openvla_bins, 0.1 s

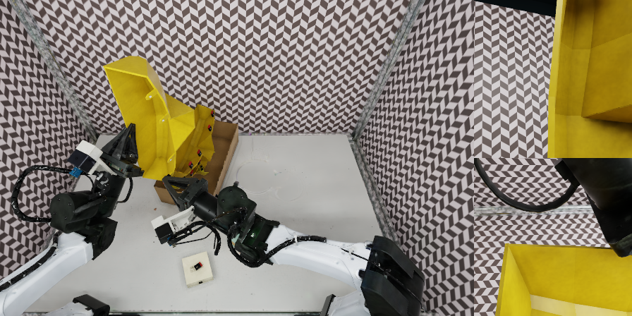R -157 57 632, -84 -47 27, 7 -60 -80, 14. L -223 -61 573, 39 -92 -9, 89 40 -22, 3. Camera 870, 0 -64 -77

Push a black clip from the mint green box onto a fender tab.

126 130 126 128 126 126 0 128 128 128 128 128 128 0
